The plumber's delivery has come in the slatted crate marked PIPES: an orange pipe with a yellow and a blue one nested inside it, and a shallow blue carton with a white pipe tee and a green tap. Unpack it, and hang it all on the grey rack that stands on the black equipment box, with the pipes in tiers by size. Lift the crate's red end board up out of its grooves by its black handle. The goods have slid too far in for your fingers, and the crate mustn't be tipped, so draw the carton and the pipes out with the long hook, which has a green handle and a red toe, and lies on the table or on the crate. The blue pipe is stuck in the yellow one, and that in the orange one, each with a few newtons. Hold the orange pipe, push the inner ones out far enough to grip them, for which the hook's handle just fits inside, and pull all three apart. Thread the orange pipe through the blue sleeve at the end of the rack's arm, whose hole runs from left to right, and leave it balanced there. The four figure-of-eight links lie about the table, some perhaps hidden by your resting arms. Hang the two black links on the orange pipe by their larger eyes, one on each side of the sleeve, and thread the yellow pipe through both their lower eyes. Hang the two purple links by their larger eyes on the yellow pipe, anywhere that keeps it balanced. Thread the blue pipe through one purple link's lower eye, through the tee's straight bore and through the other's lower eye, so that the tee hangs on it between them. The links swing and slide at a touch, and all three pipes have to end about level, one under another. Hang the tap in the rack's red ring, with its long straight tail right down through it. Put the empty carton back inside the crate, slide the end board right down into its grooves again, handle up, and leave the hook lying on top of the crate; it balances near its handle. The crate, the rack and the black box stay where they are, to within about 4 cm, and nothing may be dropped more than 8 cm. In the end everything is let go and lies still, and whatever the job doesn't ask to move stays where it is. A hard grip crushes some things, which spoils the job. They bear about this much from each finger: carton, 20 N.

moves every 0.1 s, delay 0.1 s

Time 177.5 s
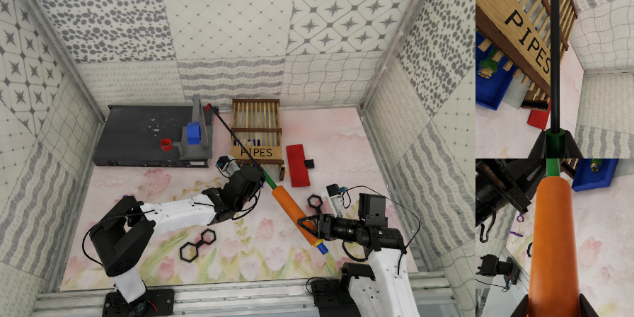C555 R541693329417542536554575537041 L513693374540548578547416528017

L498497496
L498497497
L498497497
L497497498
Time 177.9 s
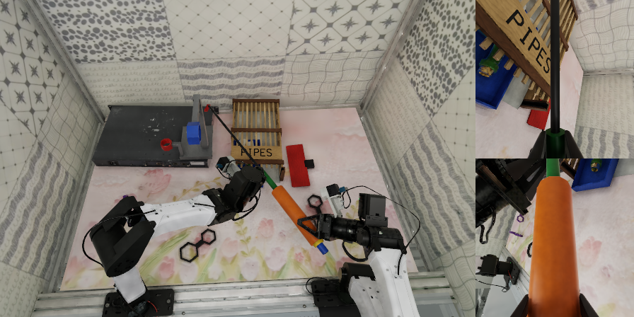C555 R541693329417542536554575537041 L513693374540548578546416528017

L498497498
L498497499
L499497500
hold
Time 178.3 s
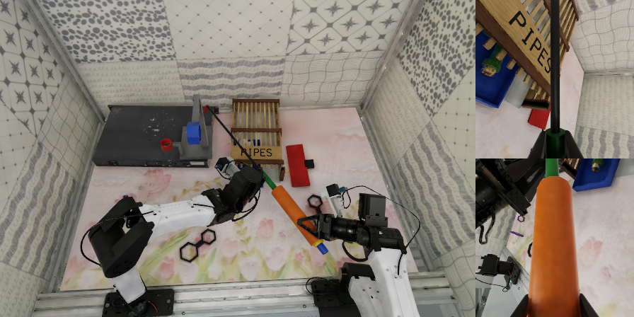C555 R541692329416541536554576537041 L513693373539548578546416529017

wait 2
L498499506
L496498510500501500490
L496498511
L496497512
